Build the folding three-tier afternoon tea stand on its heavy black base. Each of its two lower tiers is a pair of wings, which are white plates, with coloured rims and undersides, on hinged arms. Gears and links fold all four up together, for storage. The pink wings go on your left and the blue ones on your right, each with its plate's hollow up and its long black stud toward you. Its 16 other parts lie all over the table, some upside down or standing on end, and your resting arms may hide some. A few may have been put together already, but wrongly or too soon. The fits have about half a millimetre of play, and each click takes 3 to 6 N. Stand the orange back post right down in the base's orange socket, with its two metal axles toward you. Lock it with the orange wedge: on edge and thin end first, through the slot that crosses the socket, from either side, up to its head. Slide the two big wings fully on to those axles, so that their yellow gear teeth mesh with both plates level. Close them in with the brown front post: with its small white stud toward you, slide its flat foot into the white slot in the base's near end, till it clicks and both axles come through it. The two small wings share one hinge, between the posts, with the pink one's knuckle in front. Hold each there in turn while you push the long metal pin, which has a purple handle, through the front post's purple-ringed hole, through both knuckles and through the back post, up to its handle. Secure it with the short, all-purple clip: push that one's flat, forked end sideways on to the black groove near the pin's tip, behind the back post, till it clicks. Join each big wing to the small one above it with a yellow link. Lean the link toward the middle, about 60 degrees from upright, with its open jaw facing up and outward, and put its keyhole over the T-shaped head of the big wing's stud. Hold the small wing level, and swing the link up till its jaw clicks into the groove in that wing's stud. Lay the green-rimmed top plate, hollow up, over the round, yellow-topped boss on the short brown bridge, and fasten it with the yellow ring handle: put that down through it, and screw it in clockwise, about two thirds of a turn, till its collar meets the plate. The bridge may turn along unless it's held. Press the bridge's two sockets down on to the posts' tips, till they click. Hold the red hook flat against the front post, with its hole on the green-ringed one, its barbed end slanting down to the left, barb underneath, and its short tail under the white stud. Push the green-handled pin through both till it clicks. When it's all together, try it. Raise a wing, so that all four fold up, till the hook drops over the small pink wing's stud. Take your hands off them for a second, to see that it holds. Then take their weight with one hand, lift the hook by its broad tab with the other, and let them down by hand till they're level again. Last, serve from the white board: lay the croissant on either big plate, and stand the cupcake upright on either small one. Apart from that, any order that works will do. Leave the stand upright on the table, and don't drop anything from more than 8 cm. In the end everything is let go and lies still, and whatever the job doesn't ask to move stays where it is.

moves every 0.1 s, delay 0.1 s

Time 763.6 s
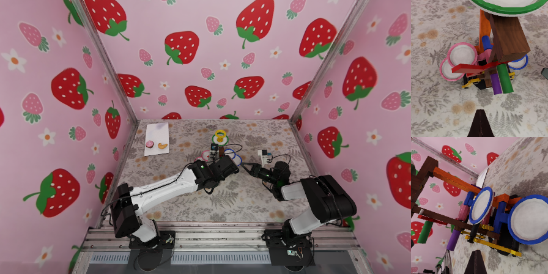C551 R549693358417514554539584537000 L511674342510572569599495491000

R511520509521488481500 L499468519530481461500
R511525507518488481500 L498467520530481460500
R512526507517489481500 L497468522530481460500
R512526507517489482500 L496468523530480459500
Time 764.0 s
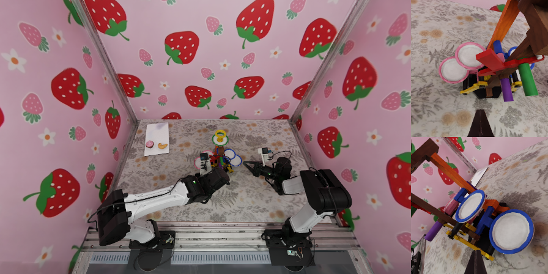C551 R553698361415518550548565559000 L506682342512559580598478501000

R512528507516489482500 L496469523530481459500
R512529506516489482500 L495469523530481458500
R510528506516489482500 L499459521526484464500
R509529505515489483500 L504452518521488470500
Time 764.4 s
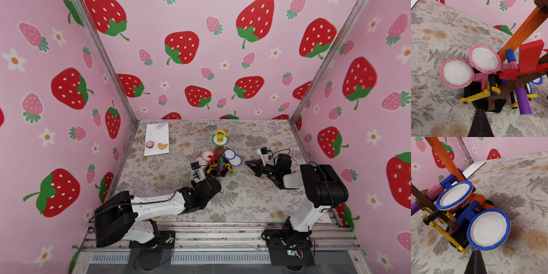C551 R557704365415524547553543573000 L502691344512543590591460507000

R505529505514489483500 L507447516517490475500
R503528504513489484500 L505453513514492479500
R501521501509492488500 L503458511512493483500
R499519501507493490500 L502460510511493484500
